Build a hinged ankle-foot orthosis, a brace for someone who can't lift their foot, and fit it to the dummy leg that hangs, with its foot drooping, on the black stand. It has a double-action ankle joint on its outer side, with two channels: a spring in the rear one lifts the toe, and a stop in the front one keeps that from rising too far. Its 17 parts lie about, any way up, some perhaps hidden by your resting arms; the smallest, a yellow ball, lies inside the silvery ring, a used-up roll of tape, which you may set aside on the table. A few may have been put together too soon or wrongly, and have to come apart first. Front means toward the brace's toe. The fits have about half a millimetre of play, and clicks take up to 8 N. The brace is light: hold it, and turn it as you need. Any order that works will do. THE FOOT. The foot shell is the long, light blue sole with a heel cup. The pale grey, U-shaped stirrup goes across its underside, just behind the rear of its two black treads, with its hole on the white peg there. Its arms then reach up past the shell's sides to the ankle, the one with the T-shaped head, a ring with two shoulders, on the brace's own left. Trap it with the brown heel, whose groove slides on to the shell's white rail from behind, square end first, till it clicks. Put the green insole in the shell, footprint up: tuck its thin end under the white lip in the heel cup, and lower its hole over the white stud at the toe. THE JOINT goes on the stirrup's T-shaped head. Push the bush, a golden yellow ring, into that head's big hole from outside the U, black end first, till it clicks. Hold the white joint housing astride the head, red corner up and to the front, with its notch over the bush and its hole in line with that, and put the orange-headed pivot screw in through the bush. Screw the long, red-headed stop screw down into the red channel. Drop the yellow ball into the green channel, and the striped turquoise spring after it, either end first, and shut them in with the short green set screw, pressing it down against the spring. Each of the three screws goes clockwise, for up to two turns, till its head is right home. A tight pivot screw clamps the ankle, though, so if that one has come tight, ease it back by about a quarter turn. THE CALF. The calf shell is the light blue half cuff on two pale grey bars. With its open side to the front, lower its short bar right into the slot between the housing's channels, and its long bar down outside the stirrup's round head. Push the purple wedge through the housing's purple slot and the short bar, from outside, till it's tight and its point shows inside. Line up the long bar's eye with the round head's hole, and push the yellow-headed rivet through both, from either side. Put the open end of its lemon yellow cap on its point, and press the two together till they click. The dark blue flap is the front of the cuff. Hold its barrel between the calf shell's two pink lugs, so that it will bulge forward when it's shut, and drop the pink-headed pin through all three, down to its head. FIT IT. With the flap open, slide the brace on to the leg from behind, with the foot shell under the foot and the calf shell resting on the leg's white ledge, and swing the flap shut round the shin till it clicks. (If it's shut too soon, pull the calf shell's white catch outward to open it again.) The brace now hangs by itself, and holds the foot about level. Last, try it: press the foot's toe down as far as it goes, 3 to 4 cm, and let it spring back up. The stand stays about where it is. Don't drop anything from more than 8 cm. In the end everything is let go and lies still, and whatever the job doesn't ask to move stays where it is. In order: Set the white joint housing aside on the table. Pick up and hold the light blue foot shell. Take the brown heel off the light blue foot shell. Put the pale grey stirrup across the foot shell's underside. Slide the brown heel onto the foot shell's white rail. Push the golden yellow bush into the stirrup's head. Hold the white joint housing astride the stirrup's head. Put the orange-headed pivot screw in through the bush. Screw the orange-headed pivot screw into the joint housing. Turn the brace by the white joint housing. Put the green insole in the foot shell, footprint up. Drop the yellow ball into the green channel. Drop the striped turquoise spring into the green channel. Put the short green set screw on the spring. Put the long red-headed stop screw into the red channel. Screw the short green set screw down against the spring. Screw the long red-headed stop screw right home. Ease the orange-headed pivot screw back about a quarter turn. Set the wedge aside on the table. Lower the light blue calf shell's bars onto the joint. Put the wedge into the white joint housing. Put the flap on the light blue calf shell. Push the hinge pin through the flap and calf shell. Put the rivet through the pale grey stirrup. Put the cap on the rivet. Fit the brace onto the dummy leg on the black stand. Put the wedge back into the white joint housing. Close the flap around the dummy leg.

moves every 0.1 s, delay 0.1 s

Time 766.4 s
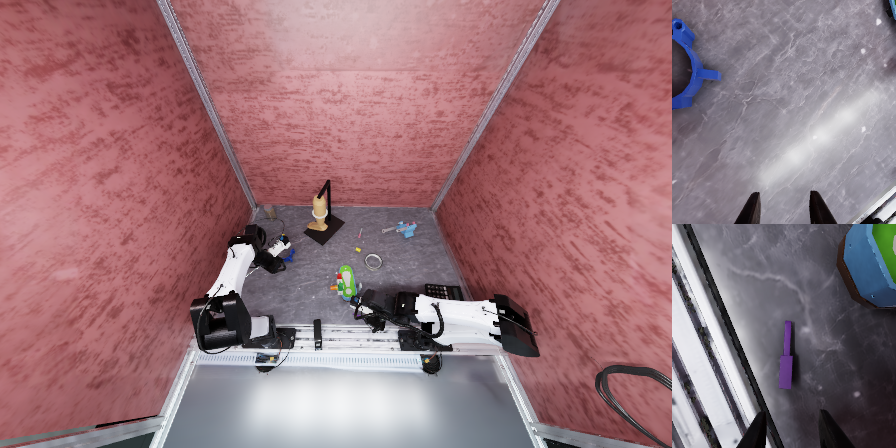C549 R531711304466593513537500593031 L445686347536592517580479443029

R490517501501506502500
R495514501500505502500
R498514501500504501500
R499513501500503501500
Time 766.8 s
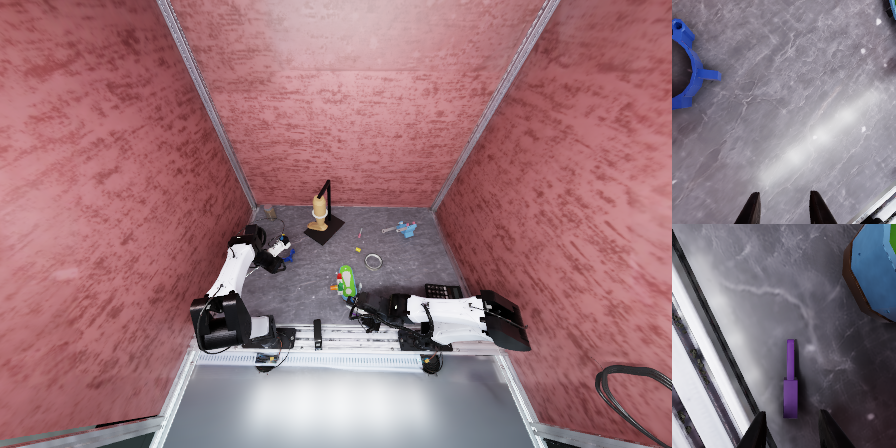C549 R528714304466593515541500591031 L445686347536592517580479443029

R499515501
R500515500
R500515500
R500513500
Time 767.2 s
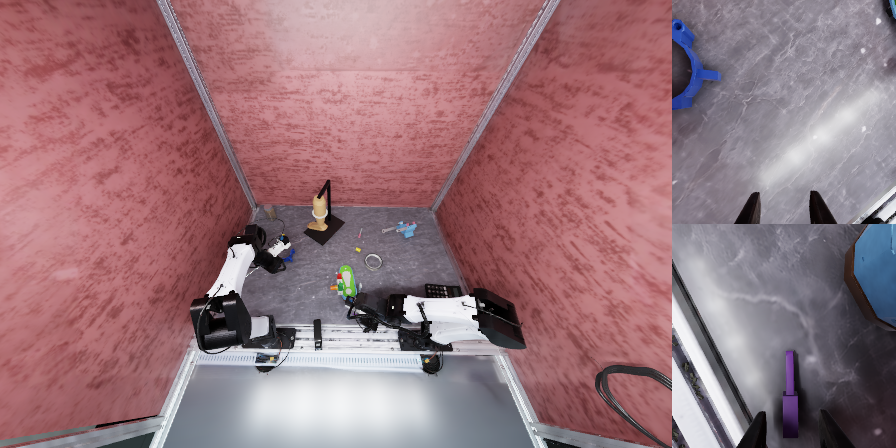C549 R527717305466593515542500591031 L445686347536592517579479443029

R502511499
R503508499
R504507499
R505507498
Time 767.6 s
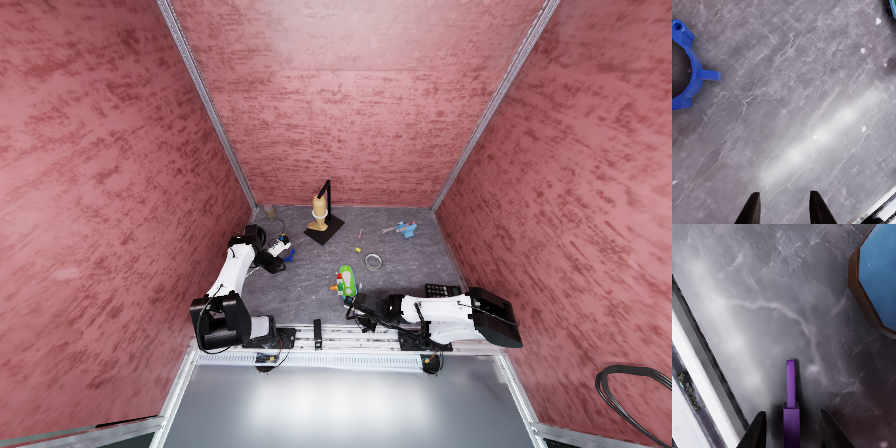C549 R526717305465592516542500591031 L445686347536592517579479443029

R505507498
R505506499
R502503499
hold
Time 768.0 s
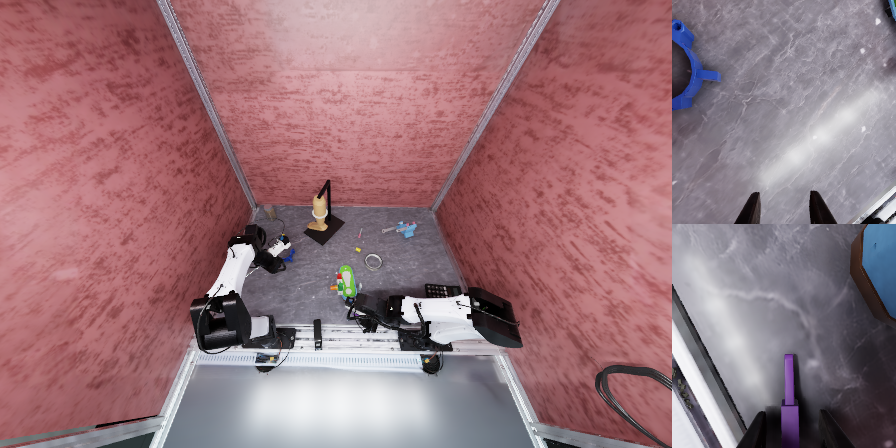C549 R527719305466593516542500591031 L445686347537592517579479443029

hold
R500500500500501500469
R501500500500501500469
R501501500500500500488
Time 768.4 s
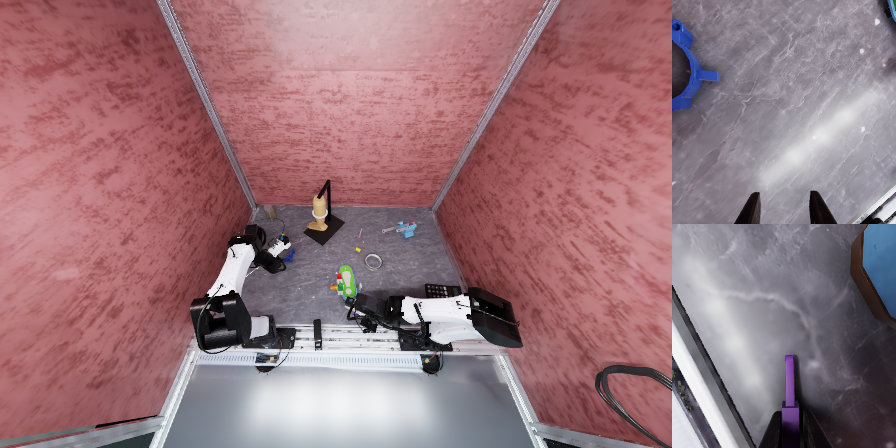C549 R527719305466593516543500590008 L445686347537591517579479443029

R501500500500500500493
R501500500500500500493
R501500500500500500493
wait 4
R503486499
R504472498
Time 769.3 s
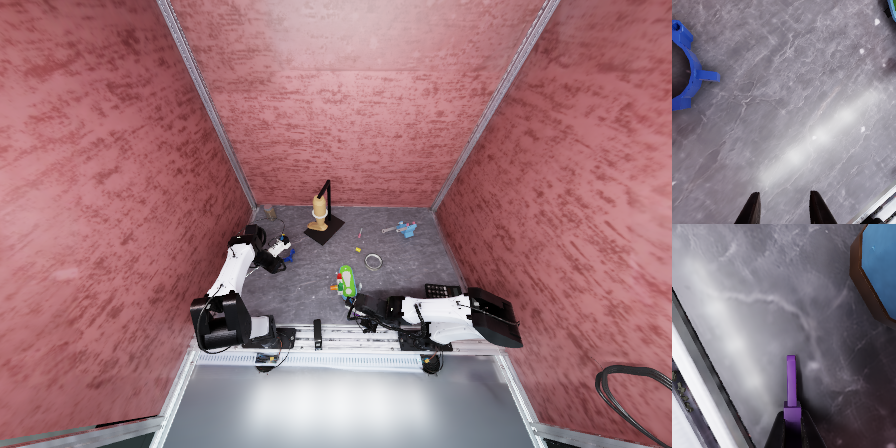C549 R527719305466593516543500590008 L445686347537591517579479443029

R510452495
R512436493
R517431494499503499493
R524435496498506497493
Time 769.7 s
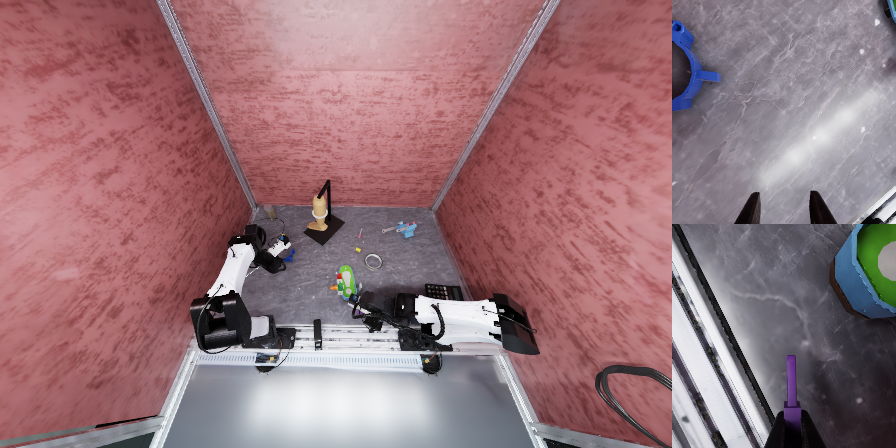C549 R529702303461590517543501590008 L445686347537591517579479443029

R521453505496514494493
R516467514494520494493
R509479522493525495493
R503484526493528497493
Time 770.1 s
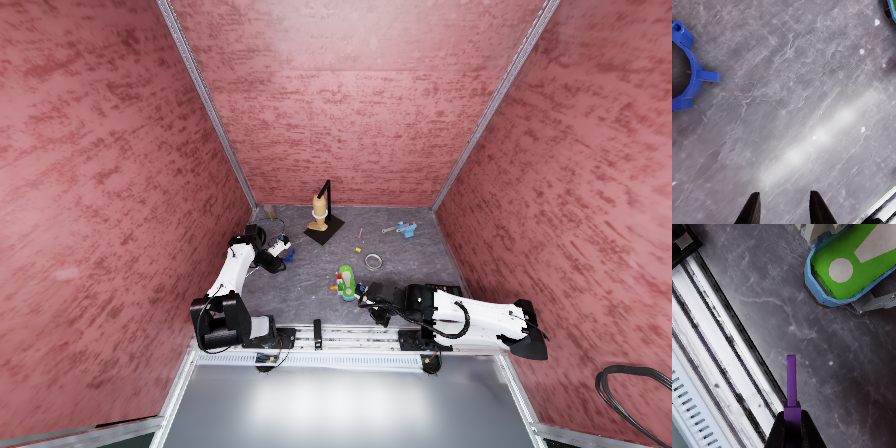C549 R533689306467592519556503583008 L445686347537591517579479443029

R498484527494528499493
R495483528495528501493
R495483530495529502493
R495483531496529503493
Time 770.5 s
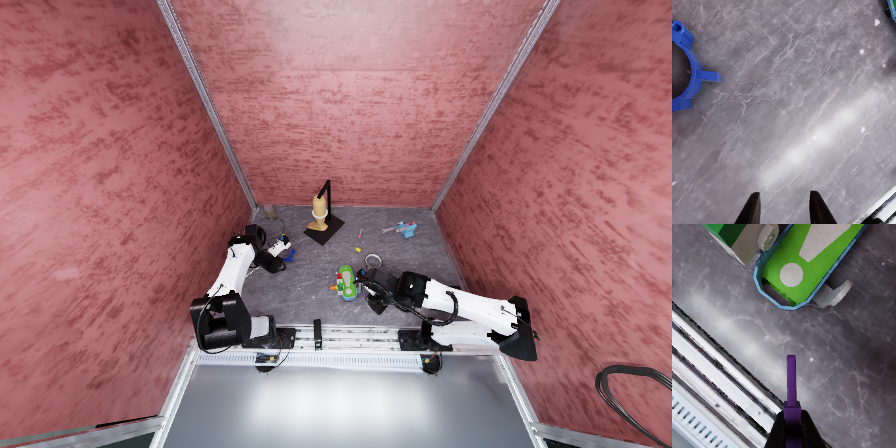C549 R533687315474594521577507563008 L445686347537591517579479443029

R496484532496529503493
R497484533496529503493
R498485534496529503493
R499486534496529502493
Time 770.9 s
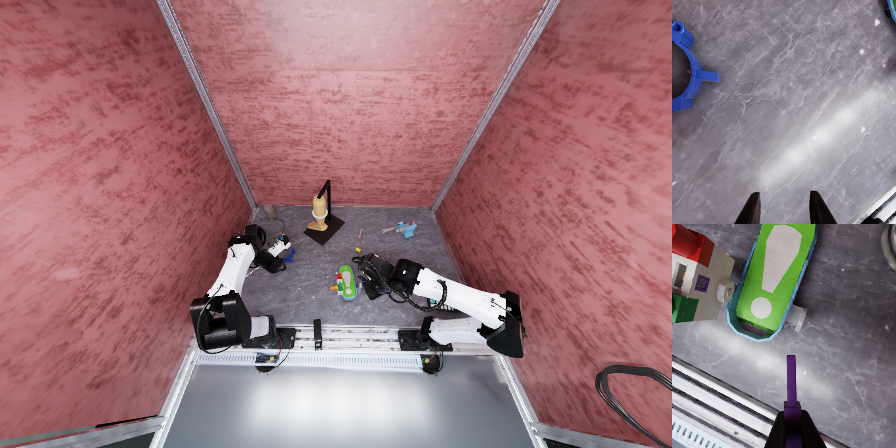C549 R533684324479595524592511538008 L445686347537591517579479443029

R501487534496528502493
R502488534497528502493
R505489535497529503493
R505489535497529503493
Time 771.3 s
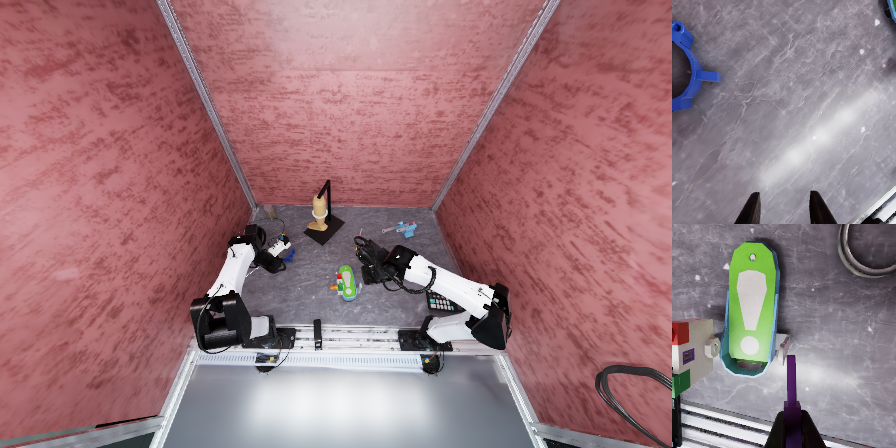C549 R534682334484596525599513511008 L445686347537591517579479443029

R507490536497529502493
R507491536497529502493
R510493535498529502493
R512493535498529502493
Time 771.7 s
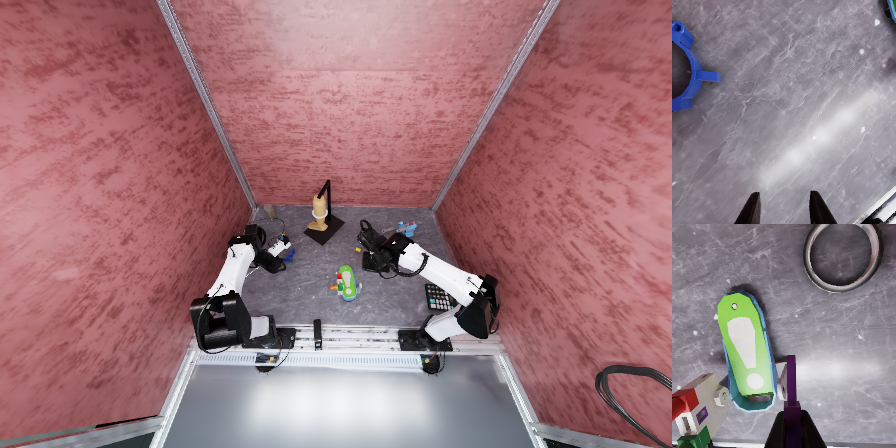C549 R536681345490596525597515482008 L445686347537591517579479443029

R514494536498529502493
R514494537498529502493
R516495536498529502493
R518496535498529502493
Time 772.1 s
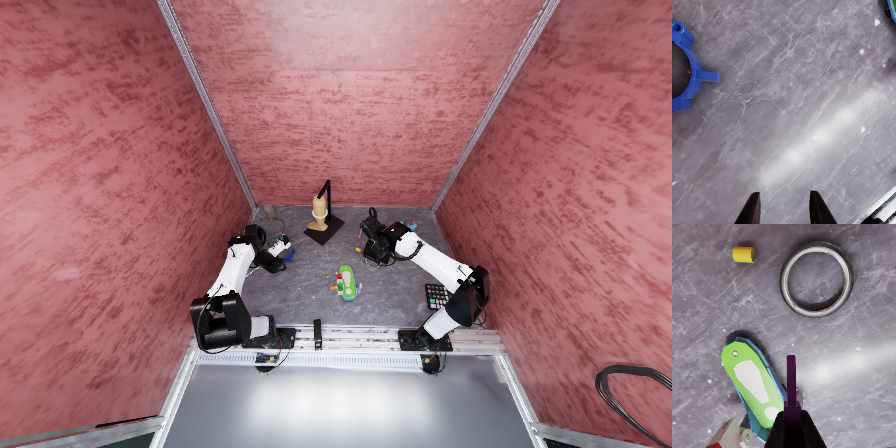C549 R541680356495597525588516454008 L445686347537591517579479443029

R516498536498529501493
R514501538498529500493
R496506532499520498493
R482511525499512496493
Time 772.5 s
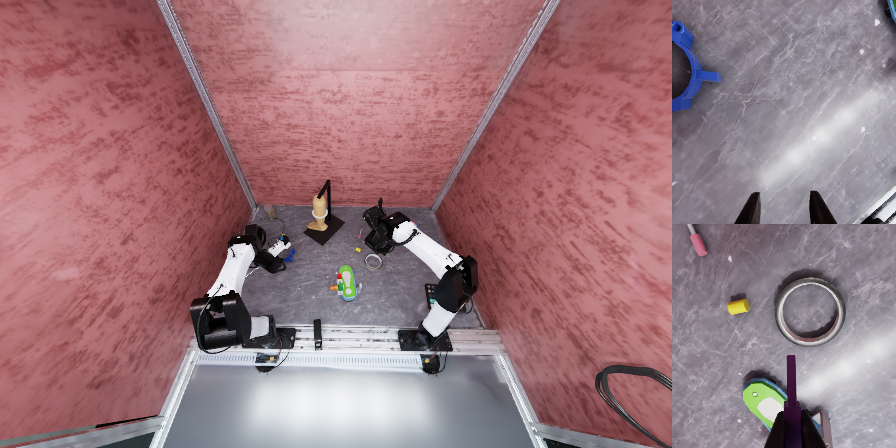C549 R544681367500597523572516432008 L445686347537591517579479443029

R471514520500506494493
R464515514501501493493
R463516510502498493493
R465516508502497492493
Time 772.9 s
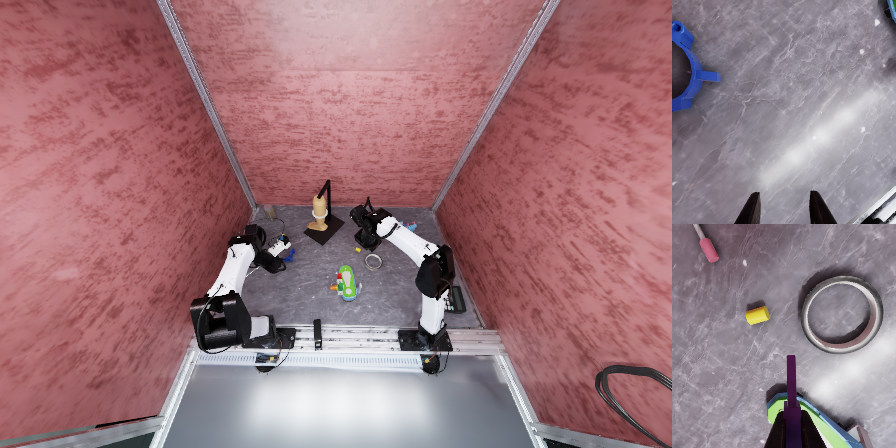C549 R532688372505597522572512432008 L445686347537591517579479443029

R477510508502498494493
R477512506502498494493
R476514504502497493493
R468518503503496492493
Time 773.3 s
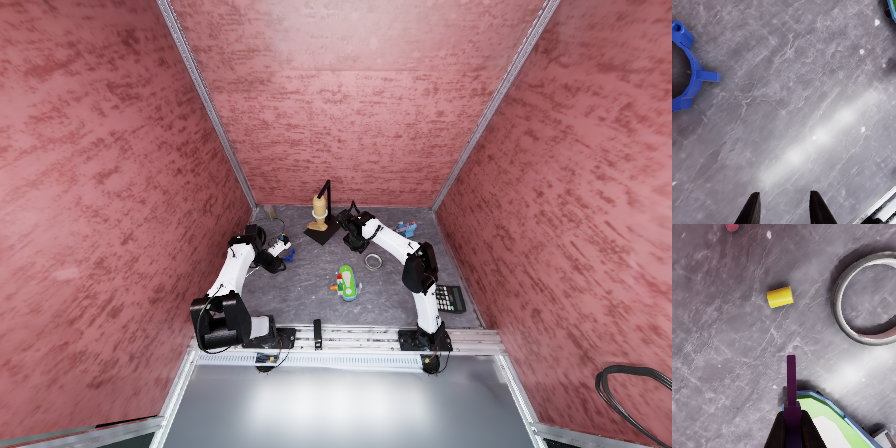C549 R523693373508597524575510435008 L445686347537591517579479443029

R474515501502497493493
R476517498502497493493
R478517498503497493493
R472520499504496493493
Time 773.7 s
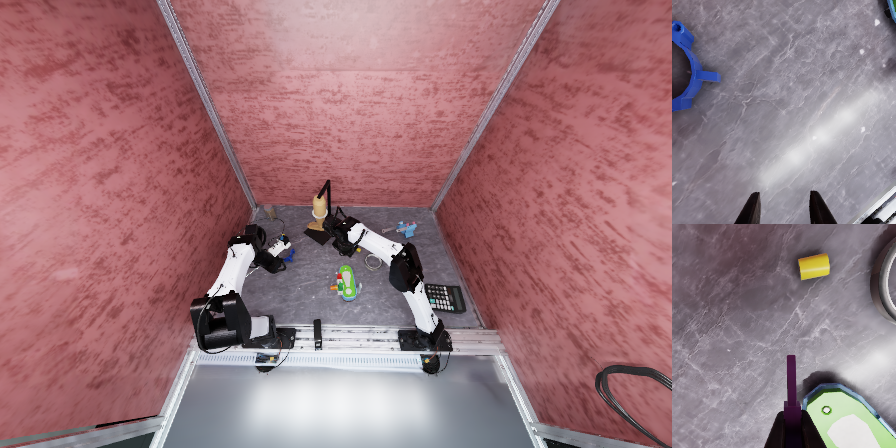C549 R513699372511596526579507439008 L445686347537591517579479443029

R478517498503497494493
R477519496503497494493
R478519495503497493493
R476519496504497493493
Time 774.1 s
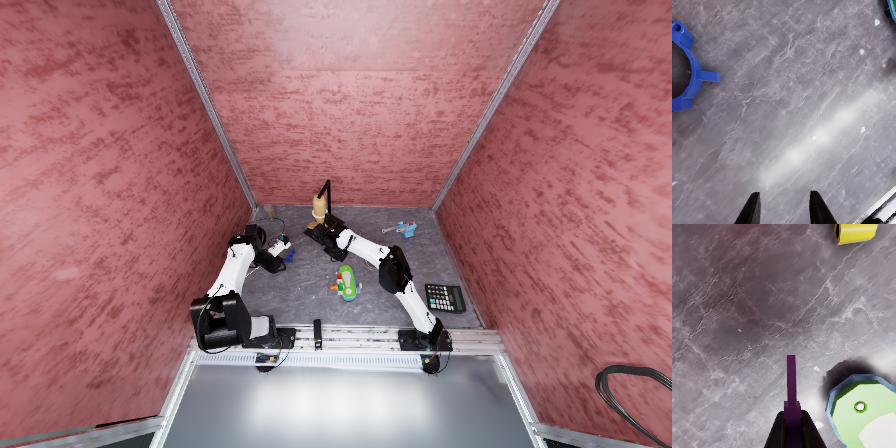C549 R504705371514595528582505444008 L445686347537591517579479443029

R480520494503497493493
R488519495502497494493
R494516498502499494493
R496513502503500495493
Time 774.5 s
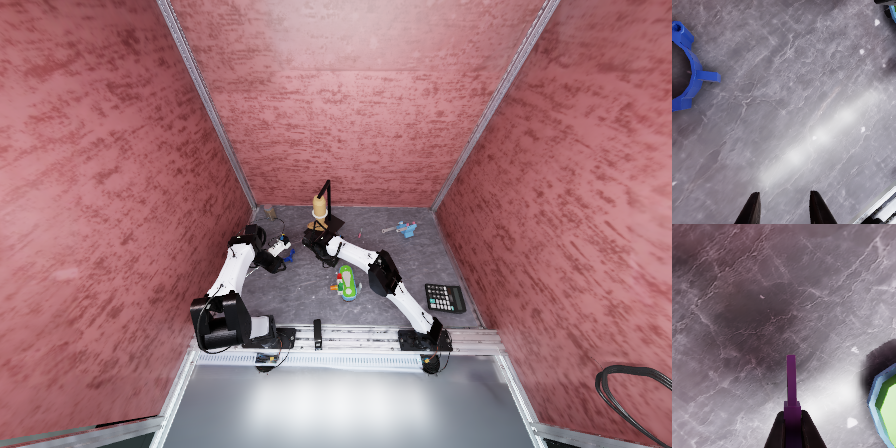C549 R497712368516594530585502448008 L445686347537591517579479443029

R496512502503500496493
R497511500502499496493
R497509501502499497493
R499510502502500497493
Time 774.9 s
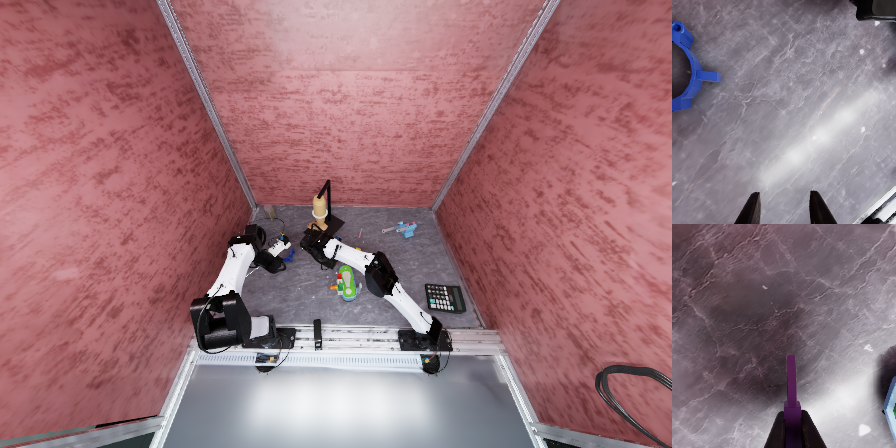C549 R495715367517594530586501448008 L445686347537591517579479443029

R500510503502500497493
R501511503502500497493
R501511502502500497493
R503511501502500496493
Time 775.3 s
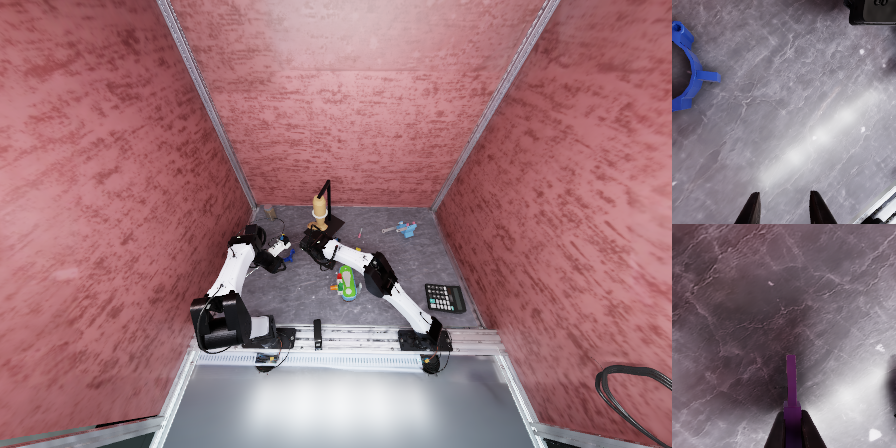C549 R494716368516594532586503448008 L445686347537591517579479443029

R504511500501500496493
R505509500501500496493
R505508501501500496493
R505507501501500496493
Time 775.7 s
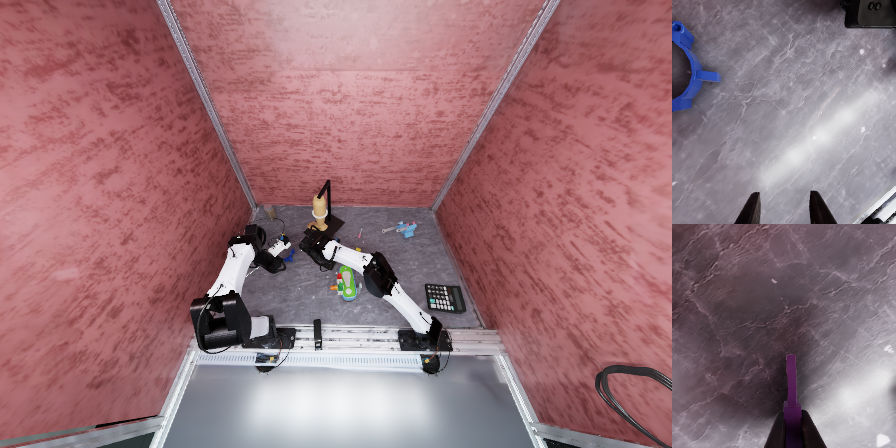C549 R494718368516593532586503449008 L445686347537591517579479443029

R505505501501500496493
R504505500500500496493
R503505499500500497493
R501502500
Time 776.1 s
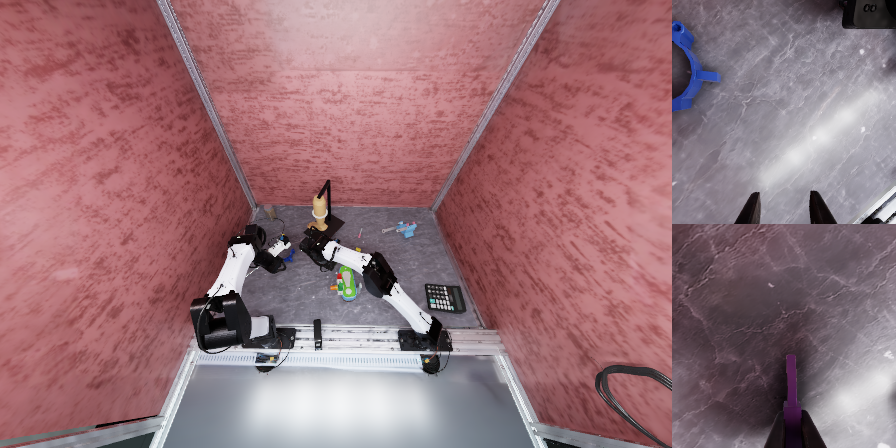C549 R495719368519593533586501449008 L445686347537591517579479443029

hold
hold
hold
hold
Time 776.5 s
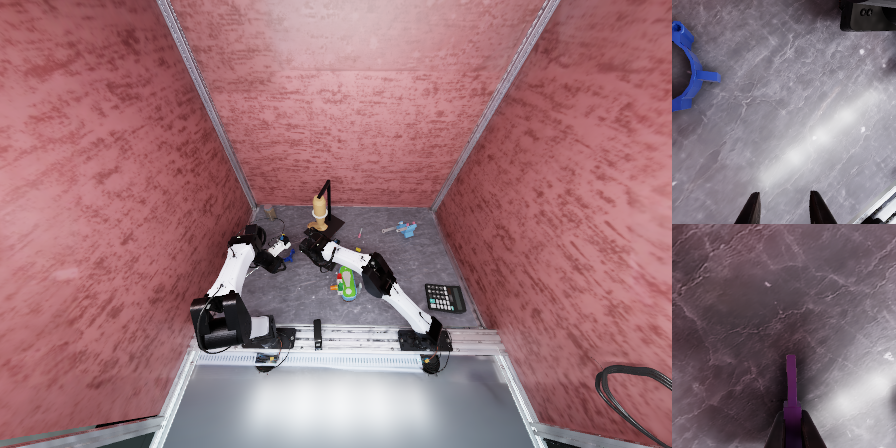C549 R495719368519593533586500449008 L445686347537591517579479443029

hold
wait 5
R500501500
R500501500500500500515
R500501500500501500515
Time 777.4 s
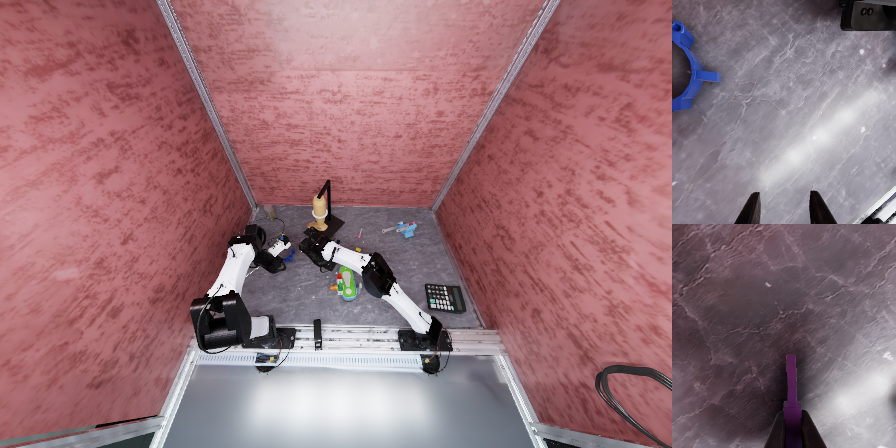C549 R495719368519593533586501449010 L445686347537591517579479443029

R500501500500501500512
hold
hold
hold
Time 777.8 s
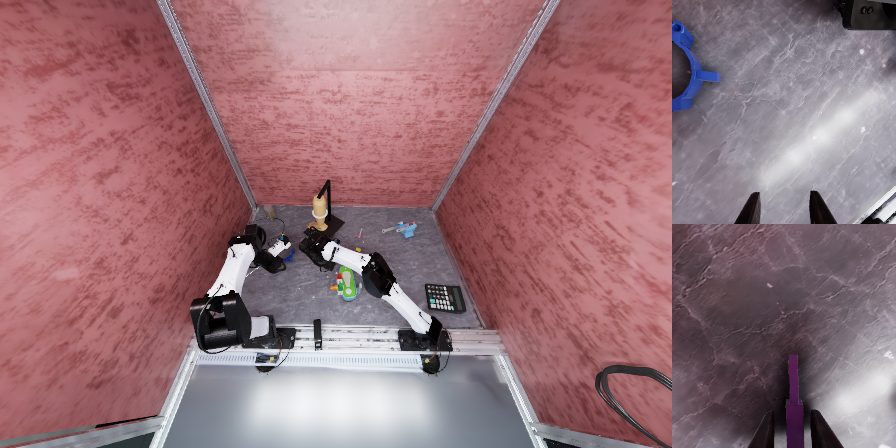C549 R495719368519592533585501448022 L445686347537591517579479443029

hold
hold
R499486496
R497471493
R510460506505505501514
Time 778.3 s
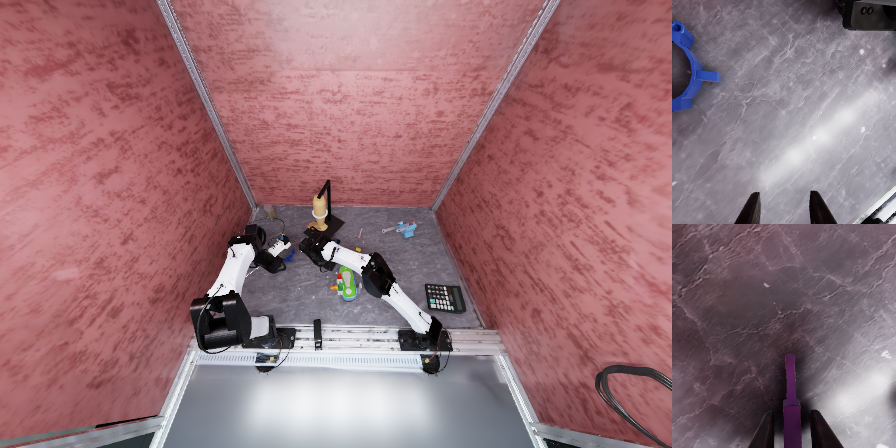C549 R494716368519593533585501448022 L445686347537591517579479443029

R525458518510509501514
R537463525512511500508
R538456533514512502500
R534451539517512505500
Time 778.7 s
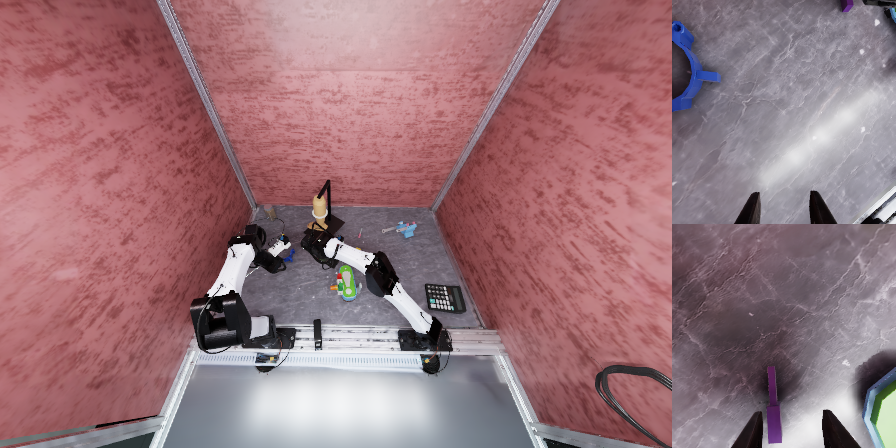C549 R502710372525590536581502441035 L445686347537591517579479443029

R523460530515509505500
R523464526514508504500
R523465527514508503500
R527462530516509503500
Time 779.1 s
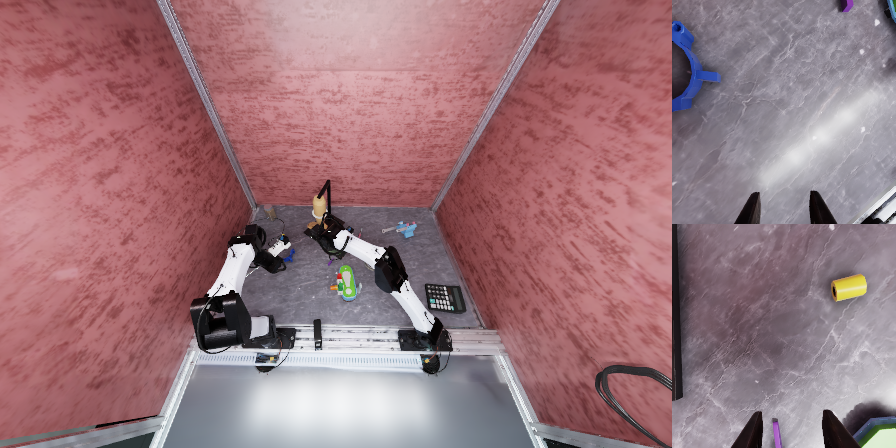C549 R510703380527586543575510435035 L445686347537591517579479443029

R524464526514508504500
R527462527515509504500
R527460528516509504500
R529458531517510504500
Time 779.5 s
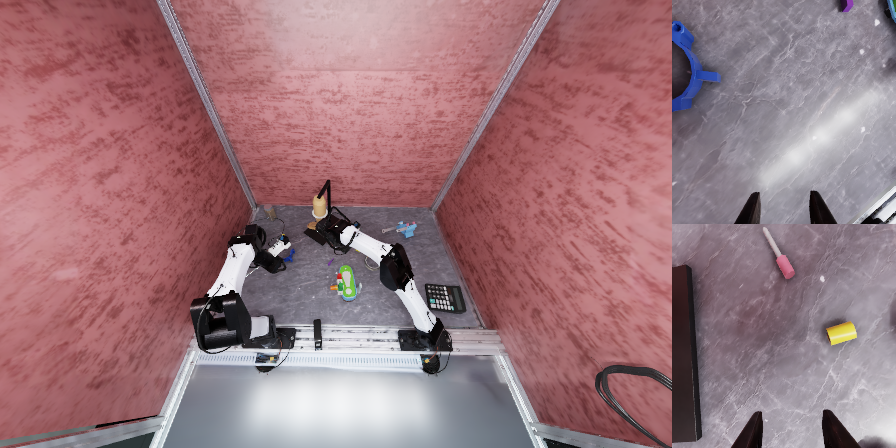C549 R517697387530582549569517430035 L445686347537591517579479443029

R525463526515508503500
R527463527515509503500
R529464526516509503500
R533462529517511503500
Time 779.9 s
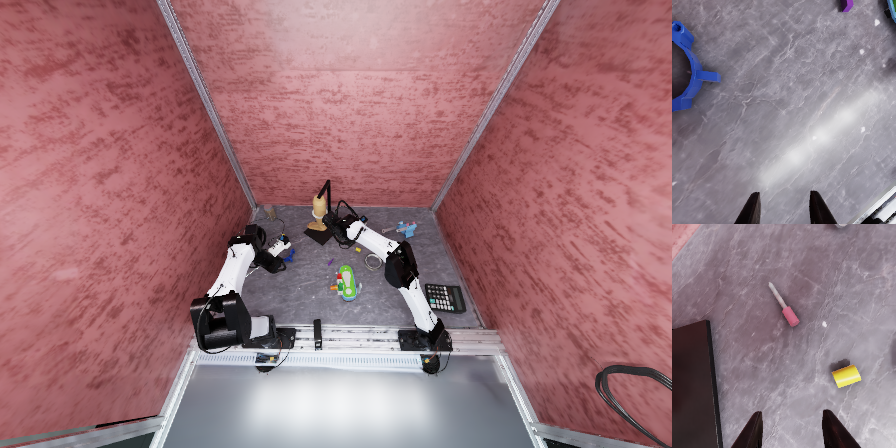C549 R525692395534577555563525427035 L445686347537591517579479443029

R528465524515509503500
R531472523517510503500
R534479521518510502500
R539484522519512502500
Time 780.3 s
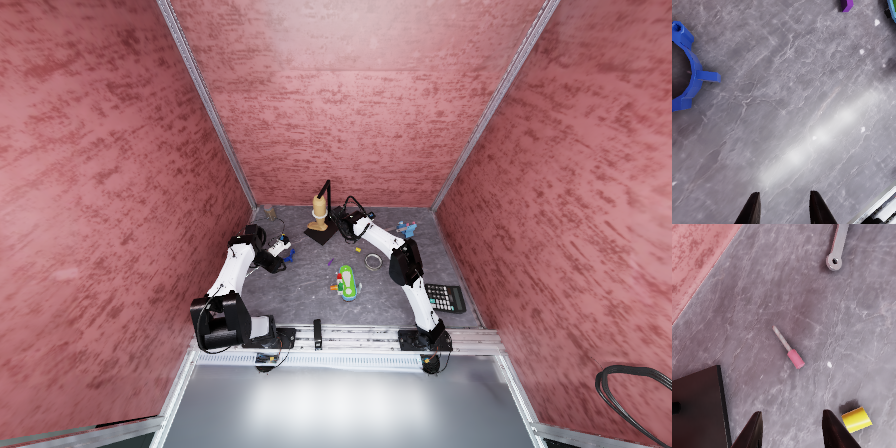C549 R535690400540571558556531423035 L445686347537591517579479443029

R543484524521513503500
R545484522522514503500
R545483518523514503500
R529478515520510503500
